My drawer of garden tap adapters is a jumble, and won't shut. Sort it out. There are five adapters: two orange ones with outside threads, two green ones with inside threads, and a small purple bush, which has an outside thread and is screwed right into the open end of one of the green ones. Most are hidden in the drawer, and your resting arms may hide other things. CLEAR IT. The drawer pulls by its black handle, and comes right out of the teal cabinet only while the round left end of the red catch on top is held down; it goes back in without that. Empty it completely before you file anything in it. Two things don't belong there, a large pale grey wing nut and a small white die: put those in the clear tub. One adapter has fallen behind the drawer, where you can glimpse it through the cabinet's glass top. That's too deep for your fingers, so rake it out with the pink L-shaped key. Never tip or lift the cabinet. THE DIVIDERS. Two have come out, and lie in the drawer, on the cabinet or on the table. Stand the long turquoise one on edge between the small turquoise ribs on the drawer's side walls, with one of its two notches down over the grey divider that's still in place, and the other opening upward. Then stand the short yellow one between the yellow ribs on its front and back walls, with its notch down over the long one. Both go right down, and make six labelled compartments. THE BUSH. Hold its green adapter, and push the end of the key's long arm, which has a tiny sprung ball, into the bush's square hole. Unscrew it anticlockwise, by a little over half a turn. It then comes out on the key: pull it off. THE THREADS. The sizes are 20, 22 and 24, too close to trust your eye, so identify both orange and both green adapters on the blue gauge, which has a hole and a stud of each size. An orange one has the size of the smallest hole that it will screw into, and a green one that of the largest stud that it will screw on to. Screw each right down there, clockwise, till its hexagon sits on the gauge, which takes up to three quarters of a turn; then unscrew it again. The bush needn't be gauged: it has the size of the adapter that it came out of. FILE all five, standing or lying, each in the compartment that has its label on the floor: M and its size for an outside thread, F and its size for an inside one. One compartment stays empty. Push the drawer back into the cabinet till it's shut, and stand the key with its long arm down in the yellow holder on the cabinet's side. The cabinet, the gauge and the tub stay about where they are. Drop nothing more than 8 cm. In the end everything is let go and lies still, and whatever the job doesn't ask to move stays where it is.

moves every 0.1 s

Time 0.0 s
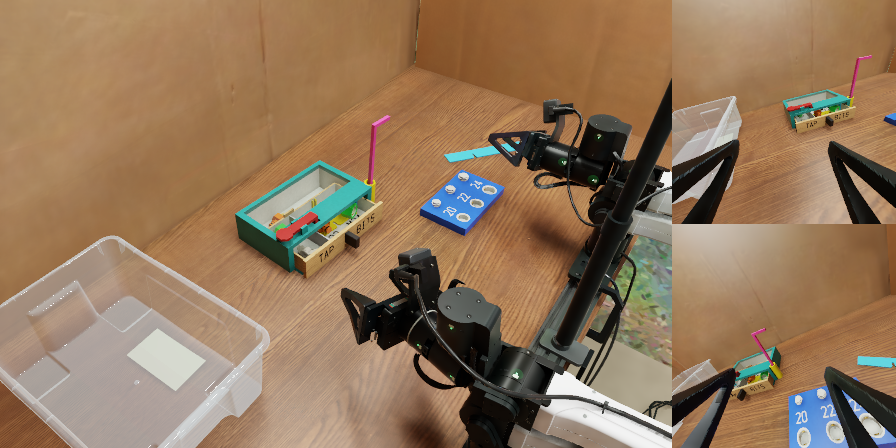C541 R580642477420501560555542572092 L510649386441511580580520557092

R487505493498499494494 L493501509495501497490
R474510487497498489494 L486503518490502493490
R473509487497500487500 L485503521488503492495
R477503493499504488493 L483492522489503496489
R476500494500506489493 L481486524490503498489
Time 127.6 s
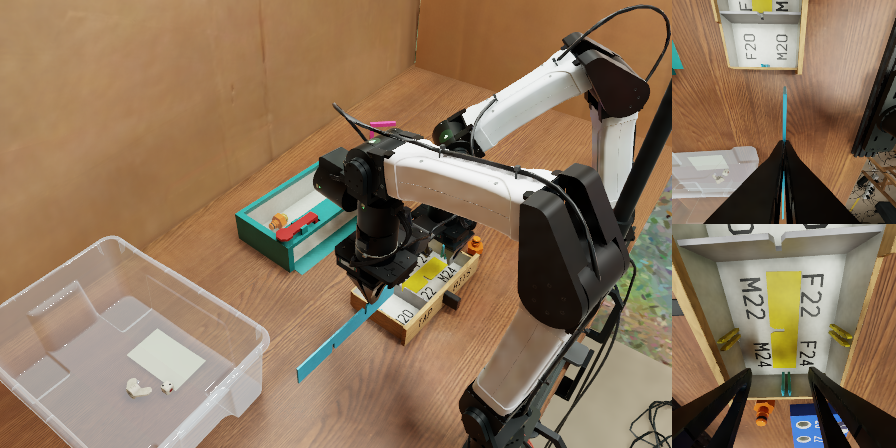C541 R548683435503600501428502569059 L512655385499600499574500433003

R497498499
R497498499
R498499500
hold
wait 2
R501506501
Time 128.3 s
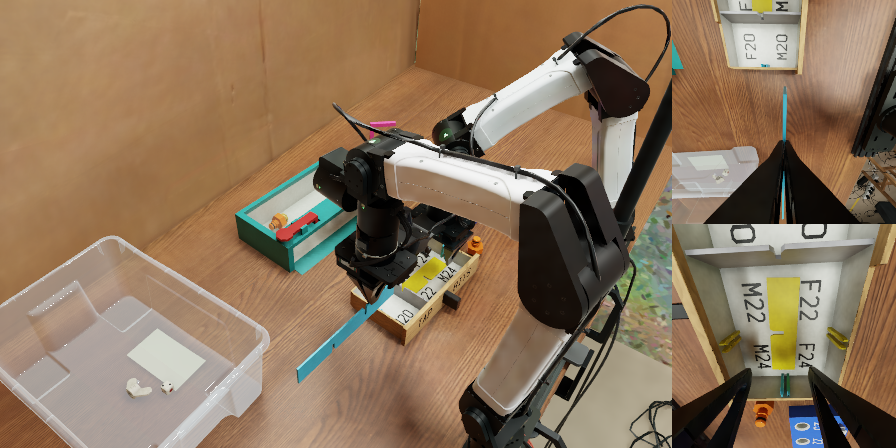C541 R547683435501600500427501569059 L512655385499600499574500433003

R502511501
R505512501
R510516501501500495500
R512519501501500495500
R511519501501500495500
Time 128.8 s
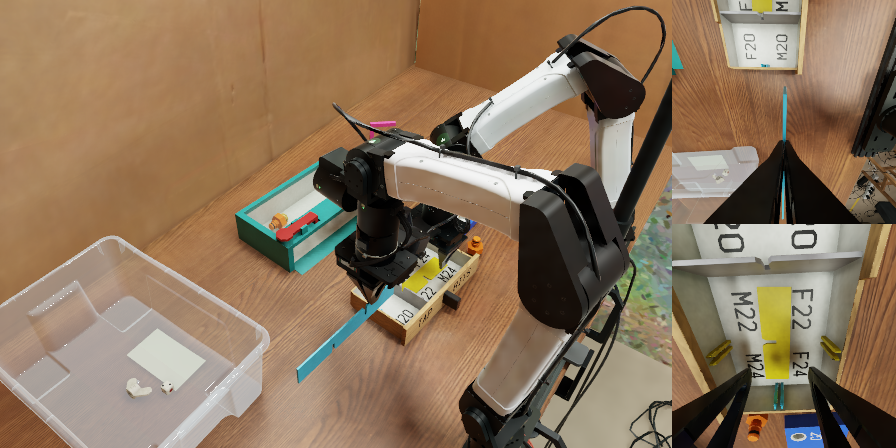C541 R545685435498600499427499569059 L512655385499600499574500433003

R512515501501500495500
R512514501501500496500
R511515501501500496500
R511516501501500496500
R512516501501500495500
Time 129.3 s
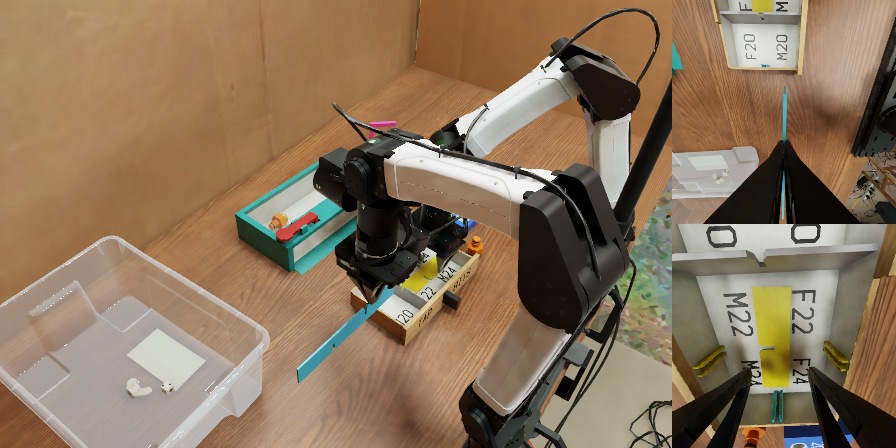C541 R544688435499600499427499569059 L512655385499600499574500433003

R512513501501500495500
R512510501501500496500
R512509501501500496500
R512508501501500496500
R512508501501500496500
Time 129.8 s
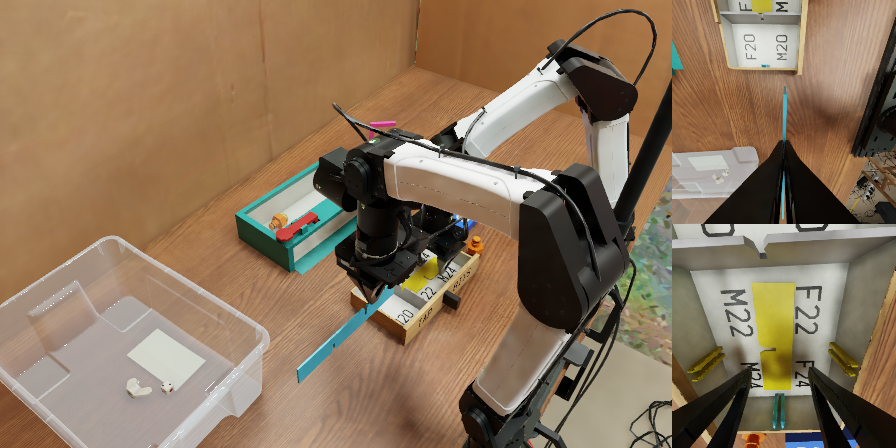C541 R545690435500600500427500569059 L512655385499600499574500433003

R509506501501500497500
R506504501
R503502501
R502501501
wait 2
R500503500
R500505500
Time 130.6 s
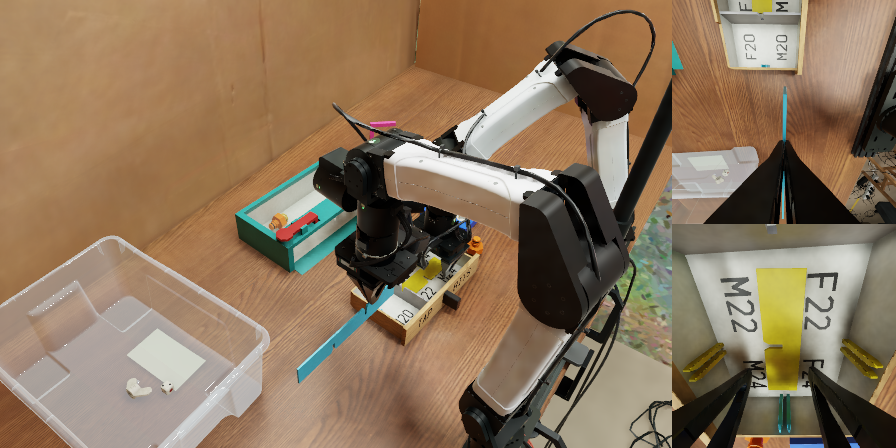C541 R547692435502600500427502569059 L512655385499600499574500433003

R500508500
R500508500
R500506500
R500506500
R500506500
R500506500
R500506500
R500506500
R500506500
R500506500
R500506500500500500468
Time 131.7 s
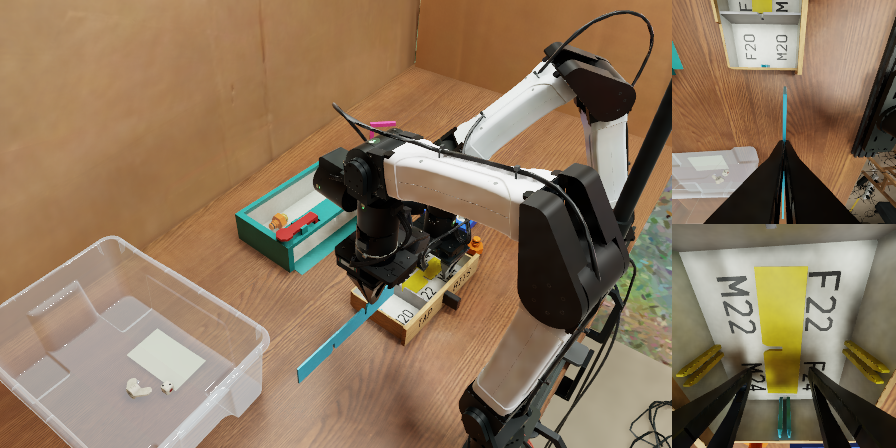C541 R547692435502600500427502569059 L512655385499600499574500433003

R500506500500500500468
R503504499499500499484
R503504499499500499495
R503504499499500499495
R503504499499500499495
R503504499499500499505
R503504499
R503504499
R503504499
R503504499
R503504499
R503504499
R503504499
R500489499
R496475499
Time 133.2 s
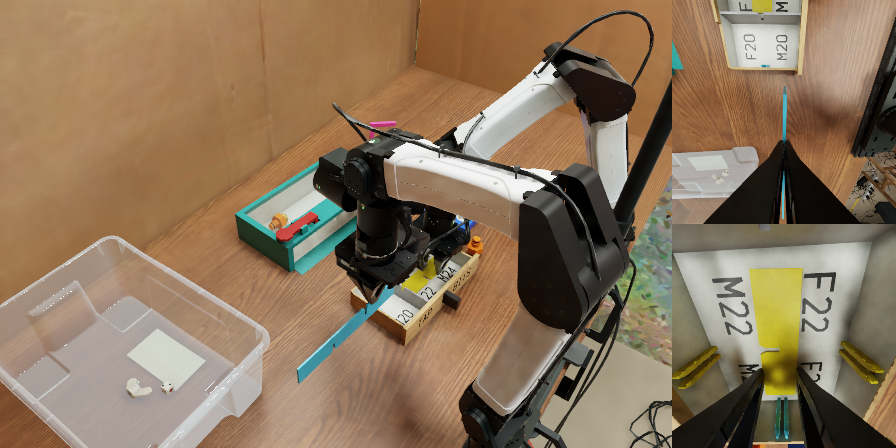C541 R548692436504600501427502569033 L512655385499600499574500433003

R492467498
R484456499499500505500
R485449500499500508500
R487456500499500508500
R492456508500499514500
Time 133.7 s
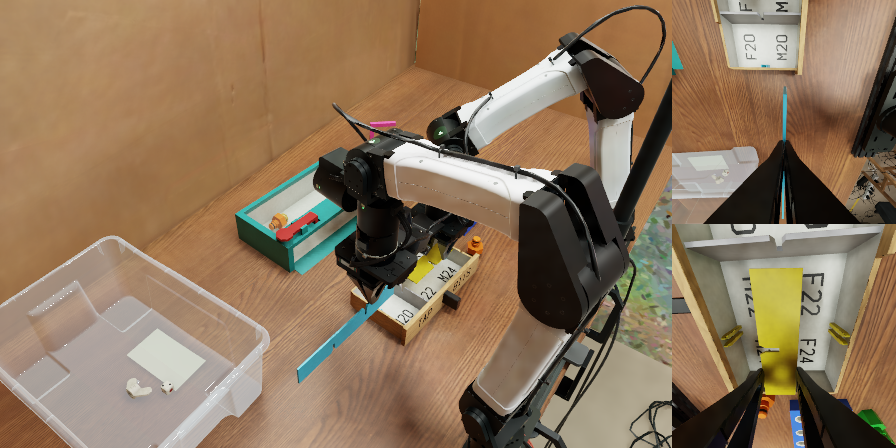C541 R548681436505600501427503569033 L512655385499600499574500433003

R502458516502499516500
R509459519502499516500
R512466525503499517500
R515474531504499516500
R519478534504498515500
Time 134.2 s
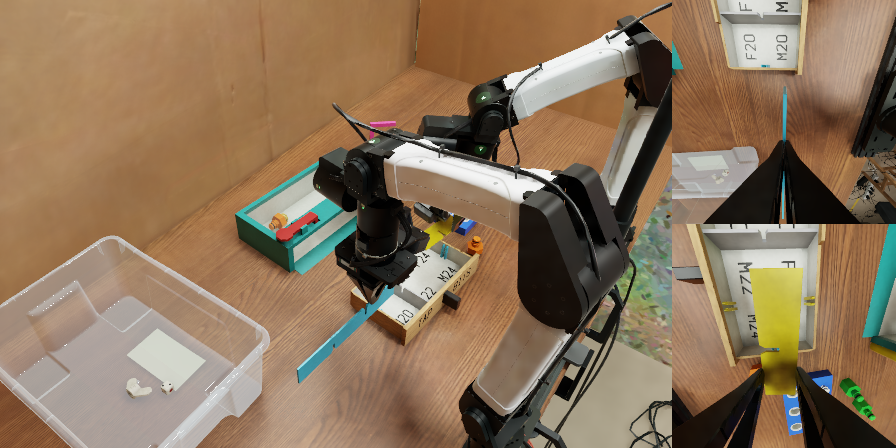C541 R552671444488599503429490570033 L512655385499600499574500433003

R518479535505497515500 L506502513
R518480535504497515500 L513504526499500500499
R518481534504496514500 L518504536
R518481533504496515500 L518502539500498502499
R518481531503494516500 L517499541501497504499
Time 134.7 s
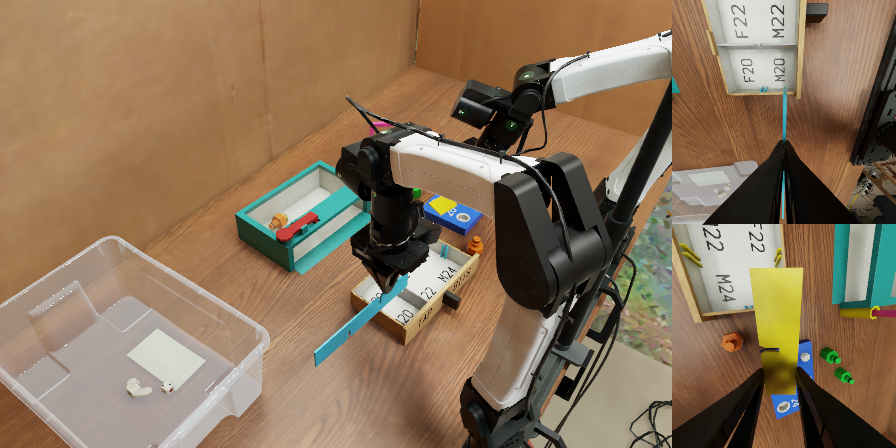C541 R561665460471595510434473570033 L518659393501600495572496431003

R518481529503494515500 L517498539502496504499
R516481528503493515500 L517499537501496504499
R515481527503492516500 L517499537501496504499
R515481526503492516500 L517500537501496505499
R514481525503491517500 L517500537502497505499
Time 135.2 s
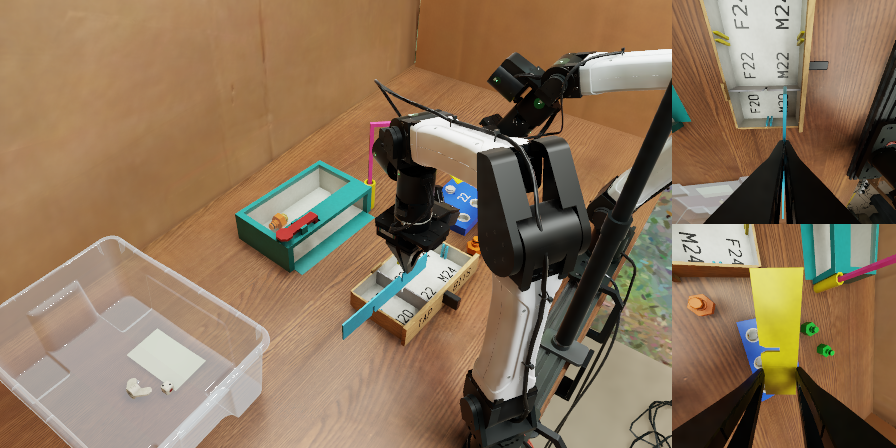C541 R572660478455588516442458570033 L529662408500600493572495431003

R513480525503491517500 L516499538502497505499
R512480524504490518500 L516499539502497505499
R504483512504490514500 L517500540502497505499
R496487499503490510500 L517500540502497504499
R493490493501492507500 L516499538502498504499
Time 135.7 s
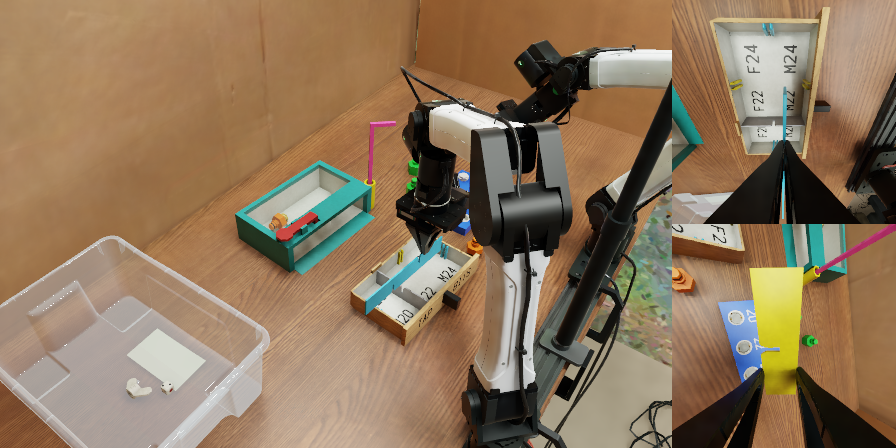C541 R578657487444581516446449566033 L537665421498600493573496432003

R494491495501495506500 L513501533501498504499
R496492497501497505500 L510502527501498504499
R496492497501498504500 L508502521501498504499
R497493498500498503500 L505500518501499504499
R498495499 L503497515502500503499
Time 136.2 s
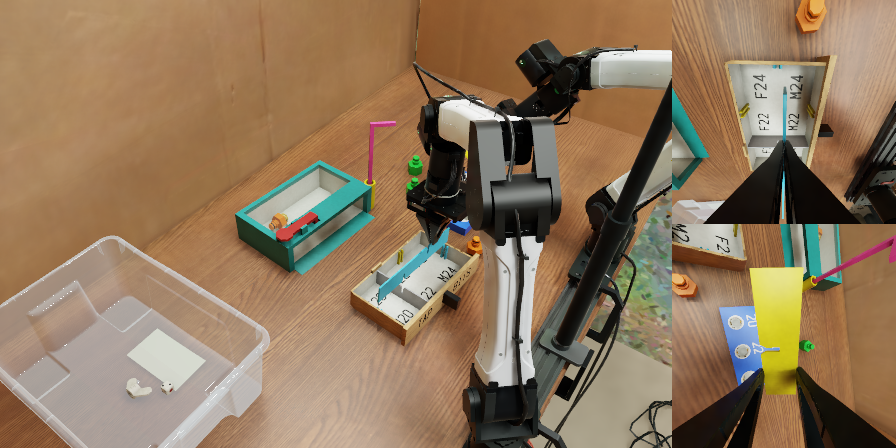C541 R576655485440579514445446564033 L543669431497600493574497433003

R499497500 L500499511502500503499
R500497500 L499501508502500503499
R500498501 L499503507501500503499
R500498501 L499505506501501503499
R500498501 L500507505500501503499
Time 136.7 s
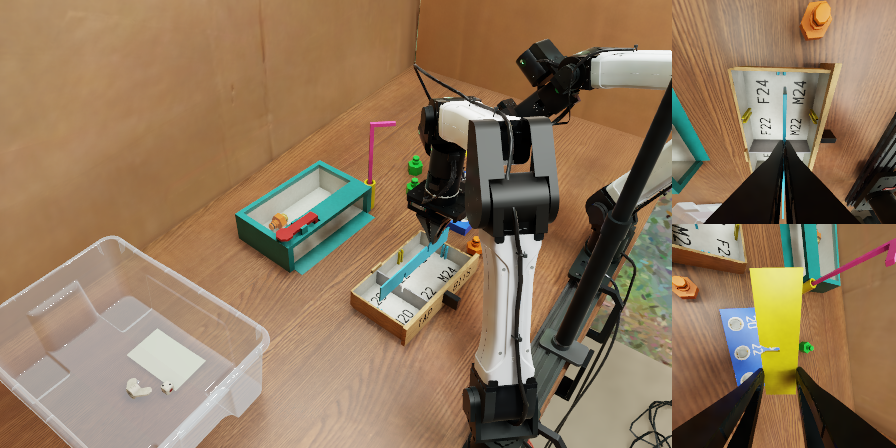C541 R576655485439578514445446564033 L543670432497600494575498434003

R500498501 L499507503500501503499
R500498501 L499506501499501503499
R500498501 L499504499499501503499
R500498501 L499503499499501503499
R500497502 L499502499
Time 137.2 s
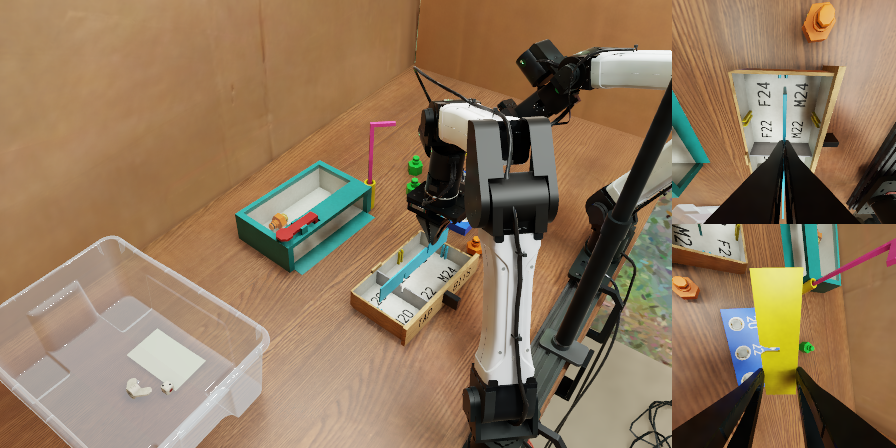C541 R576655485439578513445446564033 L543671433497600494575498434003

R500498501
R499498501
hold
hold
hold
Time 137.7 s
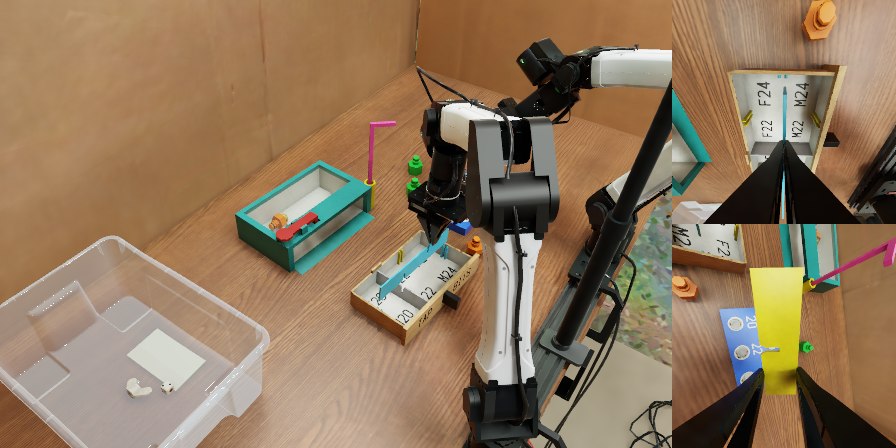C541 R576655485439578514445446564033 L543671433495600494574499433003

hold
hold
hold
L501501506
L501501511500501500499
L501500512
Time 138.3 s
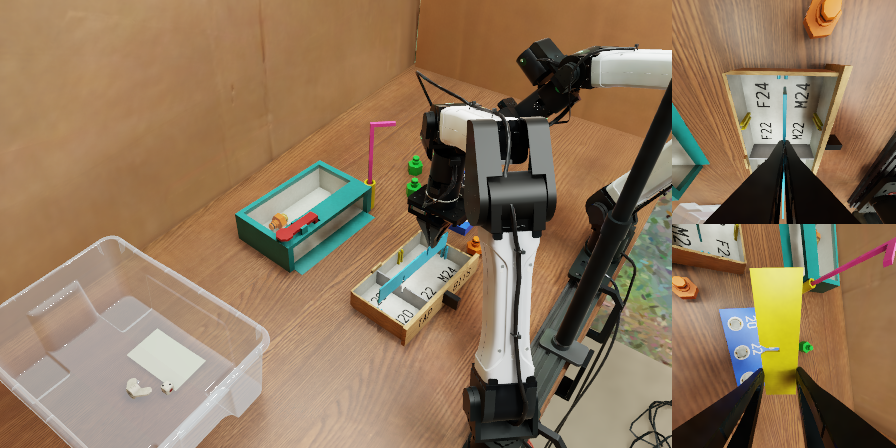C541 R576654485439578514445446564033 L544674433495599492574498433003

L500497510503501500499
L500497506504501500499
L500499503503501500499
L500499501
L500500499
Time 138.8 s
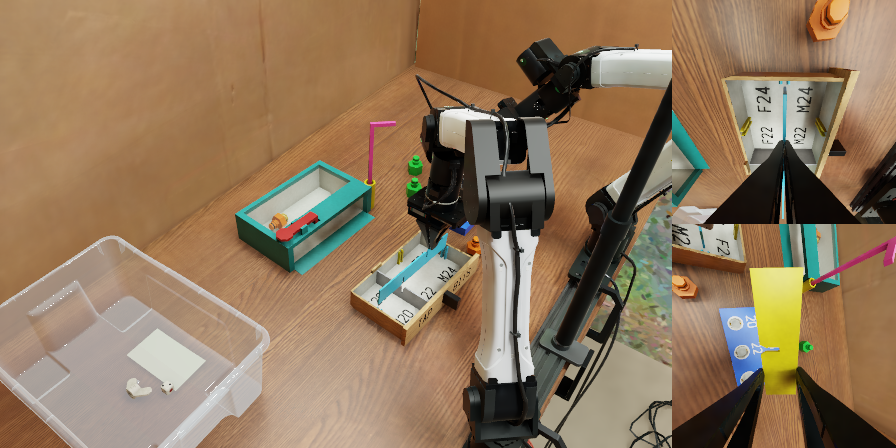C541 R576655485439578514445446564033 L544676434495600492574499433003

L500501501
L500502501
L500502501
hold
hold
